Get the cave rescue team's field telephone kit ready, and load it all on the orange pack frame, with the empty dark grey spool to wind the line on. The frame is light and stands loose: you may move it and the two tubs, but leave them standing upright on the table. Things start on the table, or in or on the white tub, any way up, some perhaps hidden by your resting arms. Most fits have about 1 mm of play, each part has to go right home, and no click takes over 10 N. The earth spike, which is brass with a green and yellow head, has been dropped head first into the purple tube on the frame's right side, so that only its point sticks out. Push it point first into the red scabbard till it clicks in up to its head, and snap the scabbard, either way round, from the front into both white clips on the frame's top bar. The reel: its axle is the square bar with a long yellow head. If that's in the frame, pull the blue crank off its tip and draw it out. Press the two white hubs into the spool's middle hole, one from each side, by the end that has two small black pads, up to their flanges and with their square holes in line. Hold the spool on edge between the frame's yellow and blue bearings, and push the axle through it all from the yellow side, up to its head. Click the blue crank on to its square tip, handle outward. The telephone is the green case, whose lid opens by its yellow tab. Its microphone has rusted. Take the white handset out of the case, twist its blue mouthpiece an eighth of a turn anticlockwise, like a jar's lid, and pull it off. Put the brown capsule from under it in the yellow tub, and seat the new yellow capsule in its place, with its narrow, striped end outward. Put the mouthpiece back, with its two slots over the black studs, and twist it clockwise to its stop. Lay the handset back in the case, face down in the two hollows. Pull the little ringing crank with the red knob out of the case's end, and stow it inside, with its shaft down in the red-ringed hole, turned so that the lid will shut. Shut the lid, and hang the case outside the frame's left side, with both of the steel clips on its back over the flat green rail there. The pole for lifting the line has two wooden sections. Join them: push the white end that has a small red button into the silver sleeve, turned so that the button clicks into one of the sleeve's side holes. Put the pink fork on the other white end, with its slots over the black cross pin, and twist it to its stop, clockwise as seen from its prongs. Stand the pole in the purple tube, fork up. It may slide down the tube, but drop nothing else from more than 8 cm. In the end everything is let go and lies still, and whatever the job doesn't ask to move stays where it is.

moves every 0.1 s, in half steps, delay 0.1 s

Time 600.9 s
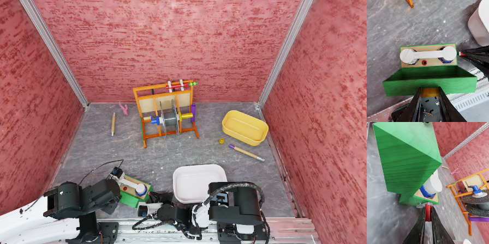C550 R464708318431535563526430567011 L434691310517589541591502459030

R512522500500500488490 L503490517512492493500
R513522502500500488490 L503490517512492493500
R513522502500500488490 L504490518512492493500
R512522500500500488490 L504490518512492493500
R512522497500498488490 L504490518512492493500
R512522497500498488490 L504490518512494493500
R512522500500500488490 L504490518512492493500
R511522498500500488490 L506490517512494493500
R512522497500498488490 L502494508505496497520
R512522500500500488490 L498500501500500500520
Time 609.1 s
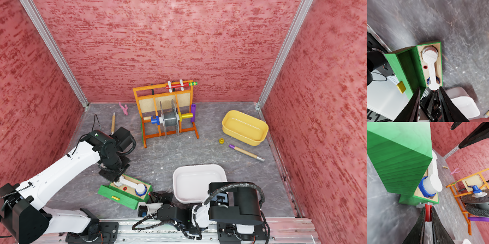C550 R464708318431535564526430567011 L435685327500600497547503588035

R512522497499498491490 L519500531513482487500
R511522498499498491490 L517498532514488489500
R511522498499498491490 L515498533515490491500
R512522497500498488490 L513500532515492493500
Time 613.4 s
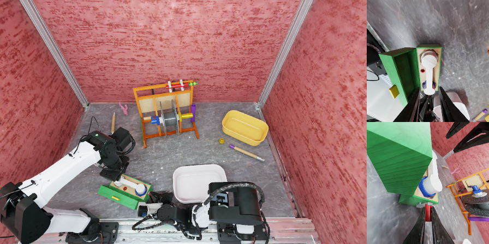C550 R464708318431535564526430567011 L434688329499600499537501593035

R512522497498498489490
R511522498499498491490 L500516500
R511522498499498491490 L502528499
R511522498499498491490 L502538499
R512522497498498489490 L504528502
R512522497500498488490 L506522506
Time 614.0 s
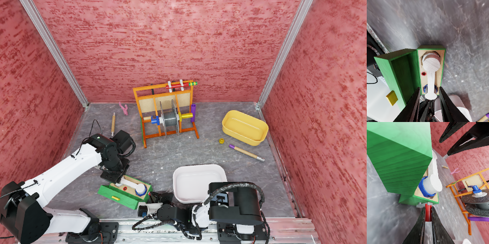C550 R464708318431535564526430567011 L433693328499600498537503593035

R511522498499498491490 L506518506
R511520498499498491490 L505520504503502501500
R511520498499498491490 L505520504
R511522498499498491490 L506520501
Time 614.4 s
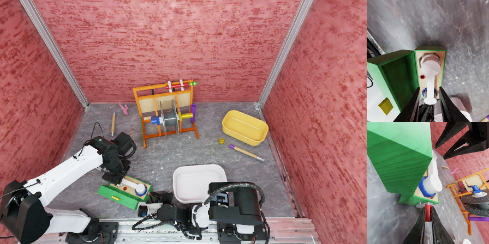C550 R464708318431535564526430567011 L434696329499600499537502593035

R511520498499498491490 L506520501
R511522498499498491490 L504516502
R511522498498498489490 L504510502
R511522498499498491490 L504506502
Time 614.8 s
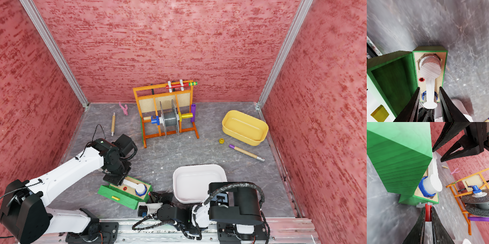C550 R464708318431535564526430567011 L434698329499600500537501593035

R511522498499498491490 L503506501
R510520496499498491490 L502506499
R512522497498498489490 L501506497
R512522497498498489490 L501506497
R510520496499498491490 L501504497
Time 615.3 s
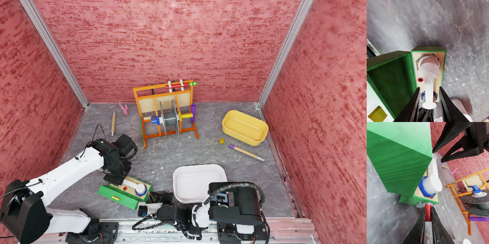C550 R464708318431535564526430567011 L434698329499600500537500593035

R511522498499498491490 L502504499
R511522498499498491490 L502504499
R511522498499498491490 L502504499
R512522497498498489490 L502504499
R512522497500498488490 L502504499
R511522498499498491490
R511520498499498491490
R511522498499498491490
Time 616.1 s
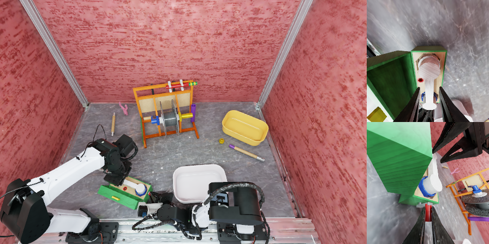C550 R464708318431535564526430567011 L434699329499600500537501593035

R512522497498498489490
R511522498499498491490
R511520498499498491490 L499508498
R510520496499498491490 L499516498
R511522498498498489490 L500520500
R511520498499498491490 L501514502
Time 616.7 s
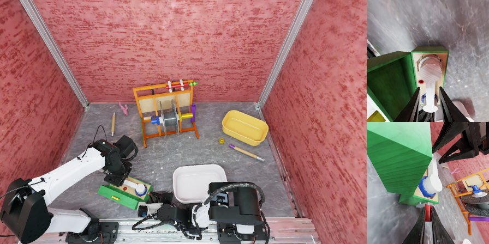C550 R464708318431535564526430567011 L434700328498600499537502593035

R510520496499498491490 L503512505
R511520498499498491490 L502512503
R511520498499498491490 L501516502
R511520498499498491490 L501516502
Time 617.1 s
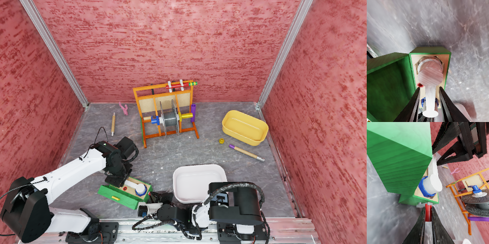C550 R464708318431535564526430567011 L434703329498600499537502593035

R511520498499498491490 L502510503
R511520498499498491490 L502504503
R511522498499498491490 L502500503
R511522498499498491490
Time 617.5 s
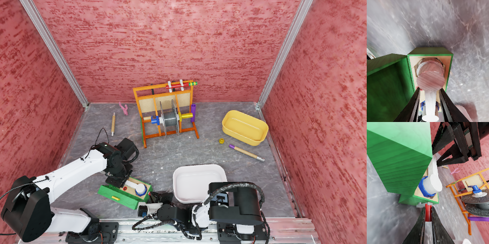C550 R464708318431535564526430567011 L434704329498600499537501593035

R511520498499498491490
R512522497500498488490
R512522497498498489490
R511520498499498491490
R511520498499498491490
R511520498499498491490
R511520498499498491490
R511520498499498491490
R511520498499498491490
R508516498500498493490 L500500500500500500473
R506510499500500496490 L500500500500500500473
R504506500501500497490 L500500500500500500487
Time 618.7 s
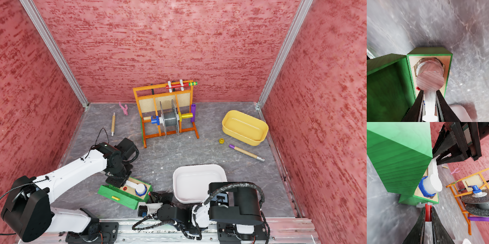C550 R464708318431535564526430567011 L434704329499600499537501593019

R503502501500500500490 L500500500500500500491
L498504497498500501491
L496510493497500502491
L495512491
L494516487493500504490
L492518484491500505490
L492518484491500505490
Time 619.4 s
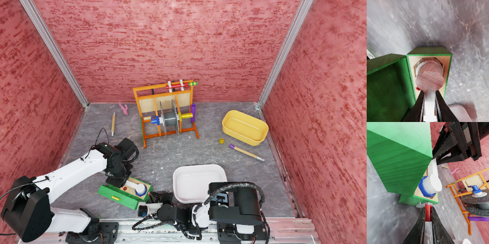C550 R464708318431535564526430567011 L434704329499600500537501593018

L492518484491500505490
L491518485491500505490
L491518485491500505490
L492518484491500505490
L492518484491500505490
L492518484491500505490
